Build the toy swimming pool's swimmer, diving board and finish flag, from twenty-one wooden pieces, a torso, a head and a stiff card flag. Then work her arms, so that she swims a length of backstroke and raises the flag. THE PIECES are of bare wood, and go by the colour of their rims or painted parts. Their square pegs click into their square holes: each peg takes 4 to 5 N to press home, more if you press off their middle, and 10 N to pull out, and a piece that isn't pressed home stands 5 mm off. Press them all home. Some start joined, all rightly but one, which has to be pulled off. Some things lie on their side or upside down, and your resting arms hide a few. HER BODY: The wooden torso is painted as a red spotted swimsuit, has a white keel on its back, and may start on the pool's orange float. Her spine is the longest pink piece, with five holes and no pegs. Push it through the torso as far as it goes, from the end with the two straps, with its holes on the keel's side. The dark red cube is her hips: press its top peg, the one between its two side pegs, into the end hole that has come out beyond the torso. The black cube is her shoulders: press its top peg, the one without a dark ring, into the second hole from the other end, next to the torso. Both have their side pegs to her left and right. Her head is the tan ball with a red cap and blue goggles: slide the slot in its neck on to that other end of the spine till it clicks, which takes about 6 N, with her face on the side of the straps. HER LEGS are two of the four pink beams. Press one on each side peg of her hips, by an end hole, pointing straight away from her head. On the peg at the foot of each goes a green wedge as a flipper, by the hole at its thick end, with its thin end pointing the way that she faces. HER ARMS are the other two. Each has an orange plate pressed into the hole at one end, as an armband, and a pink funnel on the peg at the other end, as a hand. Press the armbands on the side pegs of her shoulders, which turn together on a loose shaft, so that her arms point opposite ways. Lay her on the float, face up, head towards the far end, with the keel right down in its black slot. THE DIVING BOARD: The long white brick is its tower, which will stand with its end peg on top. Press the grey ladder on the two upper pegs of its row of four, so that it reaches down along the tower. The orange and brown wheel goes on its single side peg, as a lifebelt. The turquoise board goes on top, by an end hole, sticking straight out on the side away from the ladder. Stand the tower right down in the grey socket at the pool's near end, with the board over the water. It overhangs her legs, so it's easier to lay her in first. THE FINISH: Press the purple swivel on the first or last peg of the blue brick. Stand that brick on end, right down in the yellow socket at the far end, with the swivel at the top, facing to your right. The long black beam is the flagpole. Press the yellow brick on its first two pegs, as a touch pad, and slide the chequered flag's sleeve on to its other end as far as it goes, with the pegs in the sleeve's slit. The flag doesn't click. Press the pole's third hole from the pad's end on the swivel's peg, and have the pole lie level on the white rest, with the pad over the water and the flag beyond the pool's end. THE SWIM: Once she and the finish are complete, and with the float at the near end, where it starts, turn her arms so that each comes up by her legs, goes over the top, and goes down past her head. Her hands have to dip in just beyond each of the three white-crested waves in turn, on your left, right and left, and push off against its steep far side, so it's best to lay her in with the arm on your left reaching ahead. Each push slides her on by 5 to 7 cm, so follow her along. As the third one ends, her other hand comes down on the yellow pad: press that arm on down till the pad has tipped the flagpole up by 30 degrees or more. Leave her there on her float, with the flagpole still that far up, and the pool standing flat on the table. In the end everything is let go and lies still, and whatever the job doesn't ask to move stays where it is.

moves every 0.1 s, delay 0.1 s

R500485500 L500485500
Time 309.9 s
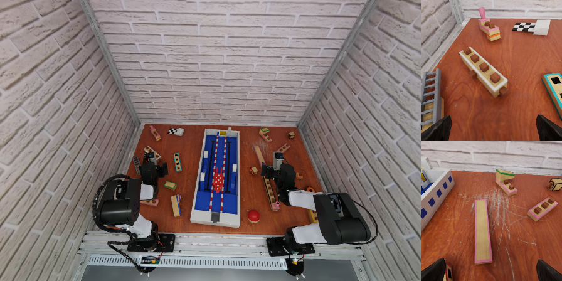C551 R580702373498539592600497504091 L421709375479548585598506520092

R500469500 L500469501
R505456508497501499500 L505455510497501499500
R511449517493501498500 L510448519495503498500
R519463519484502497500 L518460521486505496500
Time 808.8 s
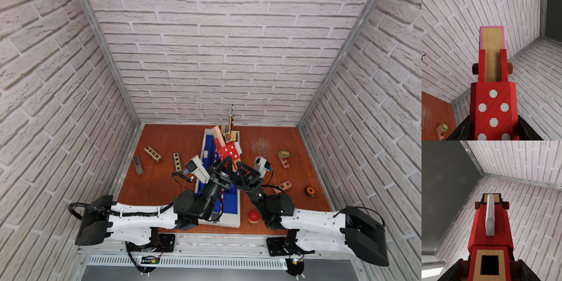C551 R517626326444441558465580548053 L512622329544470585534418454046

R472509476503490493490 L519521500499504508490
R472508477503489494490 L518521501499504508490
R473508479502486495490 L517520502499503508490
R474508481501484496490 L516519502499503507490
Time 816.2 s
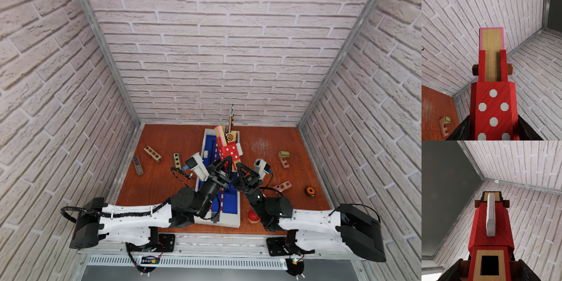C551 R517627325448440561465580548053 L512622330552476582535419453046

R493500491504494497490 L500500498495511508490
R493500491504494497490 L499500497495511508490
R493500491504495497490 L499500497495512508490
R494500491504495497490 L498501496496509506490
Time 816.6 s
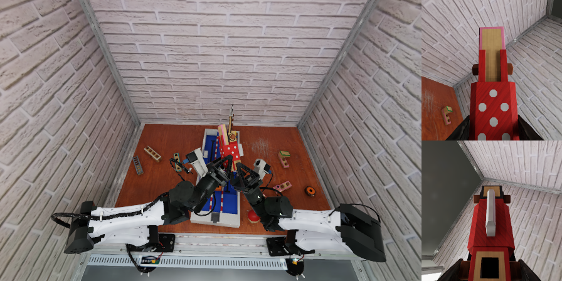C551 R517627325447440560465580548053 L513622331561482577535419453046

R494500492504495497490 L498501496497506505490
R494500492504495498490 L497501496499501502490
R494499492504495498490 L497500496501498500490
R494500492503495498490 L496500496503494498490
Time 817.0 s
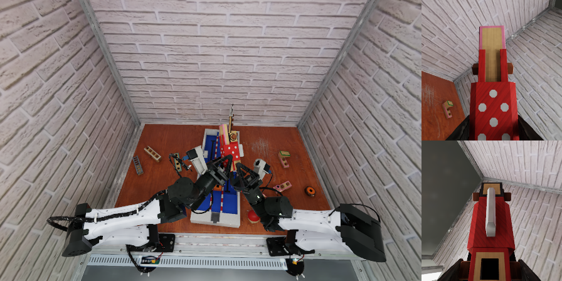C551 R517627325447440560465580548053 L513622331563484576535419454046

R494500492503495498490 L496500497504491496490
R494501493503495497490 L496501498503492496490
R494501493503496497490 L495501499502495497490
R493502494503496497490 L496503499500497499490
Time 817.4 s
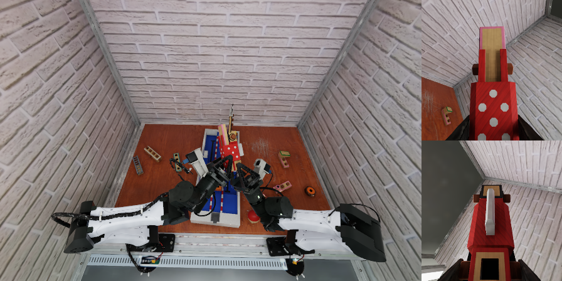C551 R517626325447439559463579549053 L513621330558480579536419453046

R494502495502496497490 L498503499
R494503495502496497490 L498503500
R494503495502496497490 L498504500
R494503495502496497490 L498504500
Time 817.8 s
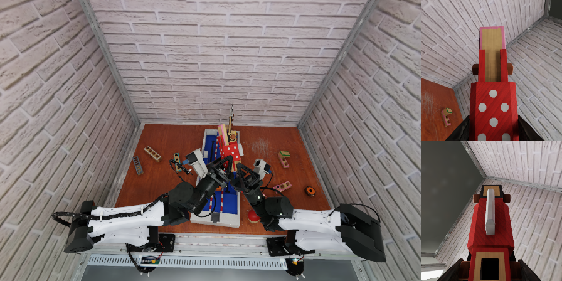C551 R517626324447439558463579549053 L513621330558479579536420452046

R494503495502496497490 L498504500
R494503495502496497490 L498504500
R494503495502496497490 L498504500
R494503495501497497490 L498504500
R494502496501497497490 L498503500
R495502496501497497490 L499503501
R495501496501497498490 L499502501
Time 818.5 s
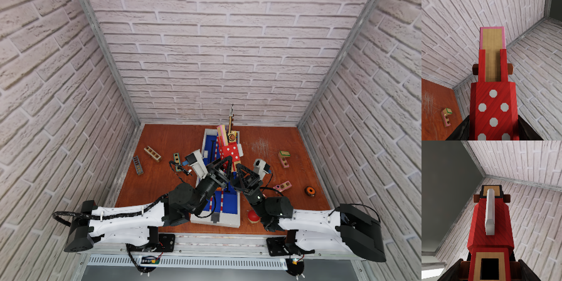C551 R517626324446439558464579549053 L512622329557479579535419453046

R495501496501498498490 L499502501
R495501496501498498490 L499502501
R495501496501498498490 L499502501
R495501496501498498490 L500502501
R495501496501498498490 L500502501
R495501496501498498490 L499502501
R496501497501498498490 L500502501
R496501497501498498490 L500502501
R496501497501498498490 L500502501
R496501497501498498490 L500502501
R496501497501498498490 L500502501
R498500498500499499490 L499499500500500499490
R501499500500499501490 L499497498501501499490
R504498501499500502490 L499495497
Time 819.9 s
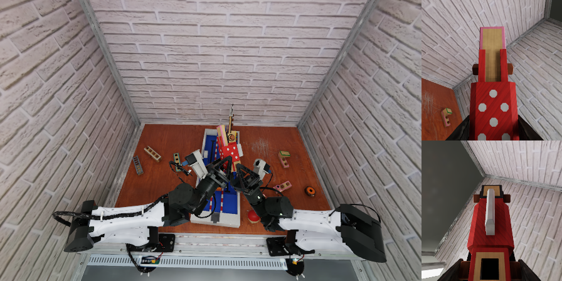C551 R516626324445439558464579549053 L512622329557479579535419453046

R506497502499501503490 L499493496502502498490
R505497502499501503490 L499493497502502498490
R505497502499501503490 L499493497502502498490
R506497502499501503490 L499493497502502498490
R506497502499501503490 L499493497502502499490
R505497502499501503490 L499493496501505500490
R505497502499501503490 L499493496500507502490
R506497502499501503490 L500493496498510503490
R507496503499501504490 L500493497498511504490
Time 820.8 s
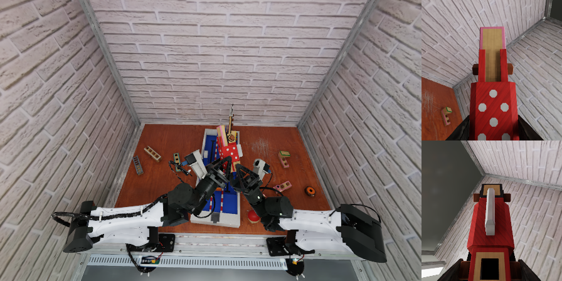C551 R516627324444440557465580549053 L512622329559481578535418453046

R508496503499502504490 L501492496498512505490
R508495503499502505490 L502491496498512505490
R508494502500501505490 L501490494498513506490
R508494502500501505490 L501490493498513506490
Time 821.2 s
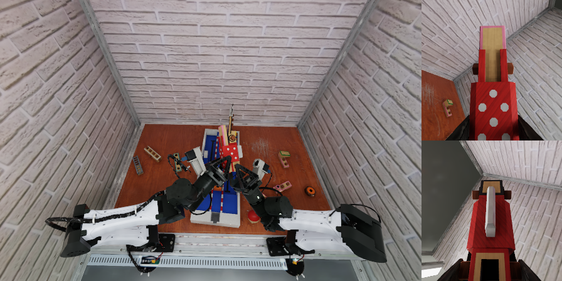C551 R516627324444441558465580548053 L512623330566486574534418454046

R508494502500501505490 L500490492498514507490
R508494502500501505490 L500490491498514507490
R508494502500501505490 L499491491499512505490
R509494502500502505490 L498491490500509503490
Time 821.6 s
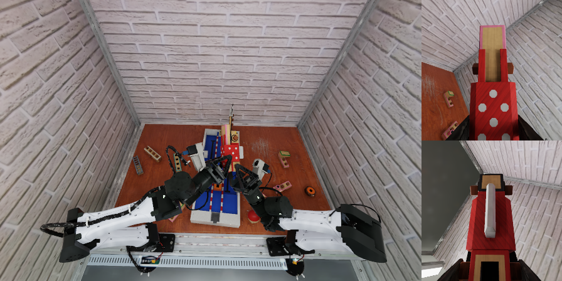C551 R516627324444441558465580548053 L513623331572492569535418454046

R509494502500502505490 L497490490502504500490
R509493502500502505490 L497490491503500498490
R510493503500502505490 L497489491505497496490
R510493503500502505490 L497489493506494494490
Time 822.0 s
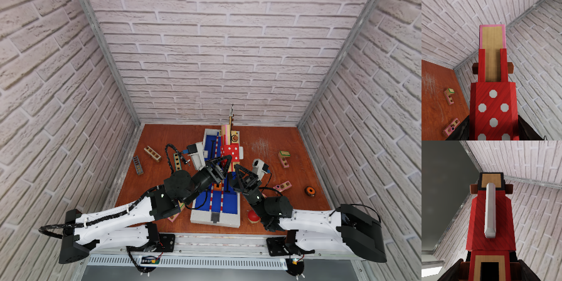C551 R515627324443441557465580548053 L513623330572492569535418455046

R510494503499503505490 L497490494506496495490
R511494505499503505490 L498490496505498497490
R511494506499504505490 L500491497504500498490
R511495506498504505490 L501491496503501498490
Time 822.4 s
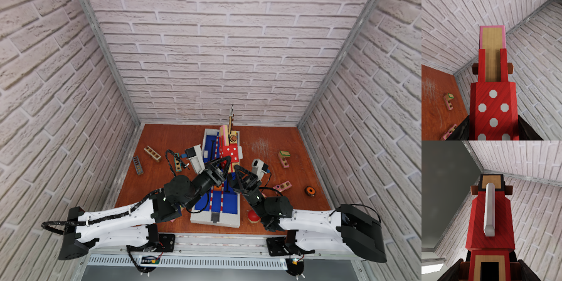C551 R515627323442440556464580548053 L512622329568489572535418454046

R511495506498504505490 L501491496503501498490
R511495506498504505490 L501491496503502498490
R511495506498504505490 L501492496503502498490
R511495506498504505490 L501492496503502498490
R511495506498504505490 L501492496503502498490
R511495506498504505490 L501492496503502498490
R510495505499504505490 L501492496503502498490
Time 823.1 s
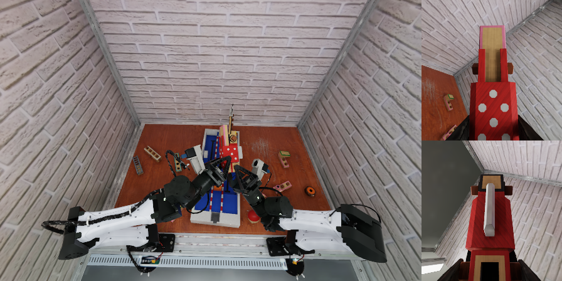C551 R515627323442440556464580548053 L512622329568488572535418454046

R509495504499503505490 L501492496503502498490
R508495503499502505490 L501492496502502499490
R508495503499502504490 L500492496502502498490
R508495503499502504490 L500492496502502498490
R508495503499502504490 L500492496502502499490
R507495503499502504490 L500492496502502498490
R507496503499502504490 L500492496502502498490
R507495503499502504490 L500492496502502499490
R507495503499503504490 L500492496502502498490
R507495503499503504490 L500492496502502498490
R507495503499502504490 L500492496502502498490
R507496503499502504490 L500492496502502498490
R507496503499502504490 L500492496502502498490
R507496503499502504490 L500492496502501498490
R503498500500501502490 L501494497502501499490
R499500498500499500490 L500495498
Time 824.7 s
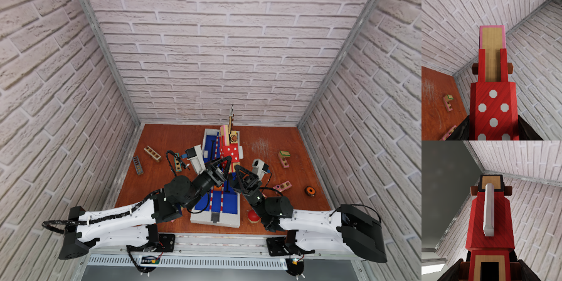C551 R515627323443440556463579548053 L512622329568488572535419453046

R496502496501498499490 L500496499
R494504495501497498490 L501496499501501499490
R492505494501496497490 L501497500
R490507493501495496490 L502498499
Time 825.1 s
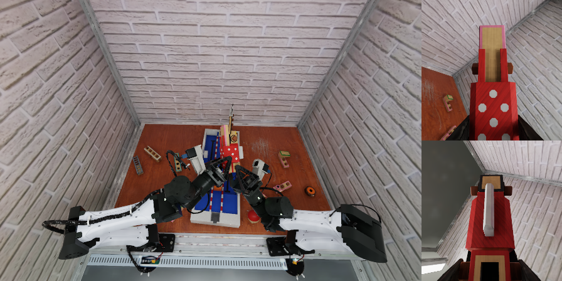C551 R516627323443439555463579549053 L513622329569487572535419453046

R488508492502495495490 L502499499501501500490
R487509492502494494490 L502499499
R487509492502494494490 L502499499
R487509492502494494490 L502499499
R487509492502494494490 L502499499
R487509492501494494490 L502499499
R486509492501495494490 L502499499499504502490
R486509492501495494490 L502499499498507504490
R486509493501495494490 L502500500496509506490
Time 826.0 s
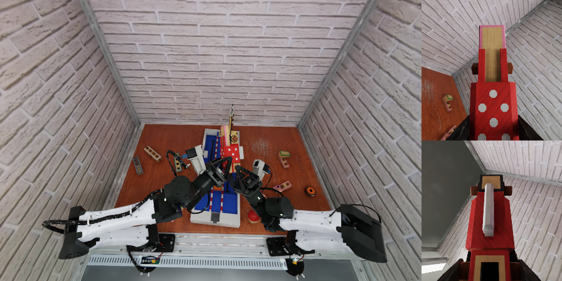C551 R516627323443439555463579549053 L513622329570488571535420452046

R486508492502494494490 L501499499495511507490
R486508492502494494490 L500499498495512507490
R485508491502493494490 L500499497495513508490
R485507490502493494490 L499499495495513508490
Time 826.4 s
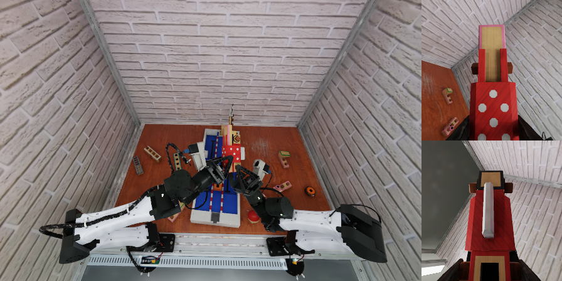C551 R516627323444440557464579549053 L514622330576494564534419452046

R485507490502493494490 L498498494495513509490
R485507490502493494490 L497498494496510507490
R485507490502493494490 L497498494497507505490
R486507491502493494490 L496498494500502502490
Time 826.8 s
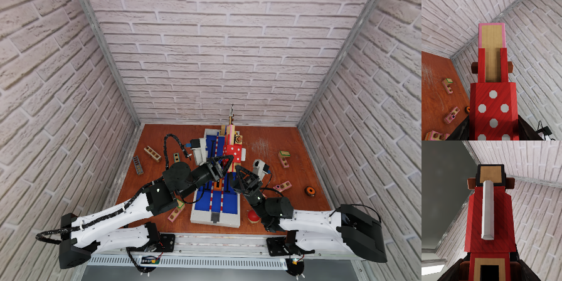C551 R516627323443440556464580548053 L515623330581500558534419452046

R486507491502493494490 L496497494501498500490
R486507491502493494490 L495497495503495498490
R486507491502493494490 L495497496504492496490
R486508492502494494490 L495498498503493496490
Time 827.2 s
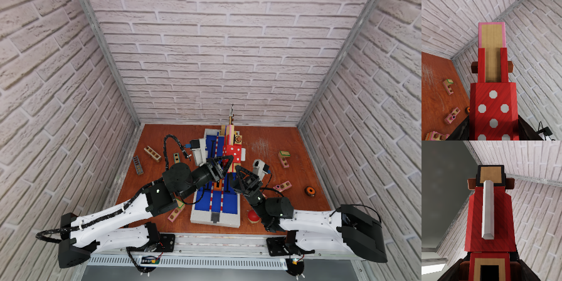C551 R516627322443439555463579549053 L514622329579498561535419452046

R487508493502495494490 L496498499502496498490
R488508494501496495490 L497499501
R488508495501496495490
R488508495501496495490
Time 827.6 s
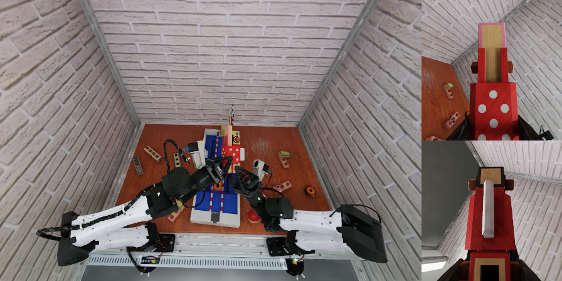C551 R515627322442439554463579549053 L514622329577496563535420452046

R488508495501496495490
R488508495501496495490
R488508495501496495490
R489507495501496495490
R489507495501496495490
R490507496501496496490
